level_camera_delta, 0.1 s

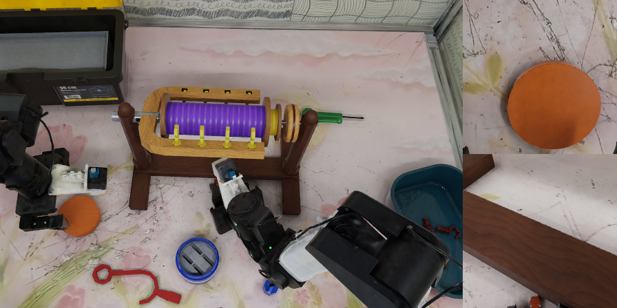R 15 830 324, -41 48 78, 88 0 47, 25. L -272 775 269, 19 98 0, 7 -2 -100, 87. Camera 843, 4 90 43, 100 -4 0

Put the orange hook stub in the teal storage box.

R498504501499498500499 L500500500500500500501
